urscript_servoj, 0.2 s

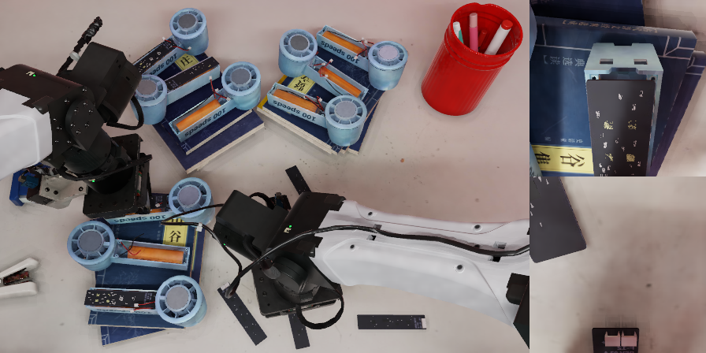R joints 59 102 60 -47 -1 47, 156 -49 13, -1 1 -100, 20 -98 -1, 42. L joints -23 96 68 -57 12 -115, 272 152 80, -1 -22 -97, 100 3 -1, 19. Camera -2 -3 711, 44 -2 -90, -2 -100 1
servoj([1.0271, 1.7852, 1.0462, -0.8243, -0.0105, 0.8182]) # right
rq_move(139) # right
servoj([-0.4027, 1.6713, 1.1783, -0.9951, 0.2067, -2.0149]) # left
rq_move(204) # left

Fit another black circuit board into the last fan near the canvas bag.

servoj([1.0270, 1.7880, 1.0159, -0.8061, 0.0004, 0.8188]) # right
rq_move(136) # right
servoj([-0.4026, 1.6680, 1.1795, -0.9949, 0.2070, -2.0147]) # left
rq_move(255) # left
